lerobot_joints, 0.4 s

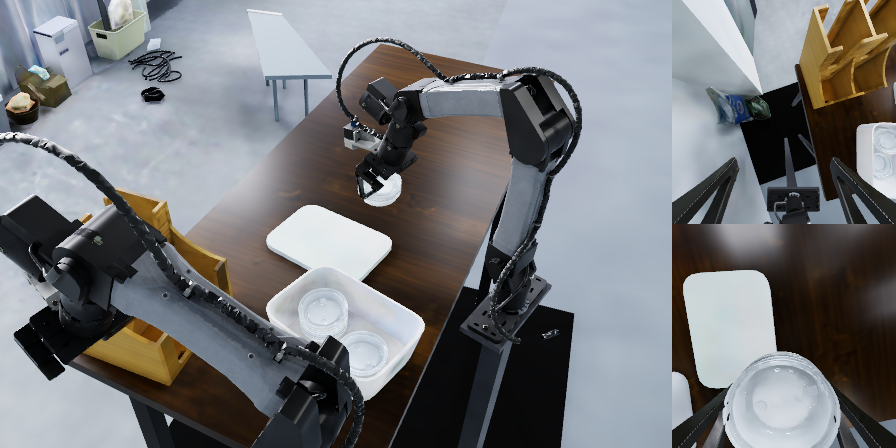R joints -6 89 66 -48 -2 -6, 341 -338 129, 32 1 -95, 1 -100 -1, 89. L joints 13 77 99 -84 7 10, 277 354 328, 49 0 -87, 1 -100 1, 93. Camera -280 537 939, 49 -58 -65, -77 -64 0
{"right_j1.pos": -6.0, "right_j2.pos": 89.1, "right_j3.pos": 66.3, "right_j4.pos": -48.5, "right_j5.pos": -2.2, "right_j6.pos": -5.8, "right_grip.pos": 96, "left_j1.pos": 12.8, "left_j2.pos": 76.8, "left_j3.pos": 99.4, "left_j4.pos": -83.7, "left_j5.pos": 6.7, "left_j6.pos": 10.3, "left_grip.pos": 100}

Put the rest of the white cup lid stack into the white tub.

{"right_j1.pos": 6.6, "right_j2.pos": 80.4, "right_j3.pos": 58.7, "right_j4.pos": -49.1, "right_j5.pos": 2.3, "right_j6.pos": 7.5, "right_grip.pos": 89, "left_j1.pos": 12.8, "left_j2.pos": 76.8, "left_j3.pos": 99.4, "left_j4.pos": -83.7, "left_j5.pos": 6.7, "left_j6.pos": 10.3, "left_grip.pos": 100}
